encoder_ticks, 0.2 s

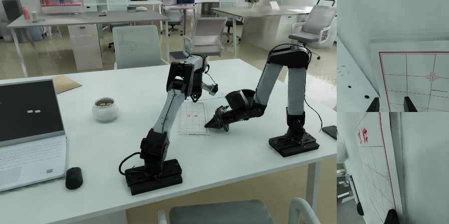R joints 51 104 21 49 -7 86, 218 -8 14, 43 71 -55, -29 -47 -83, 0. L joints -39 154 147 -72 -3 78, 435 -38 44, 19 -10 -98, -87 45 -22, 31. Camera -555 434 631, 81 -26 -53, -30 -95 1
2624,3232,2281,2611,1970,3024,0,1599,3795,3724,1232,2017,2932,31

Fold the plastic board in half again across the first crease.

2619,3183,2291,2543,1972,3023,0,1606,3816,3763,1220,2010,2923,30
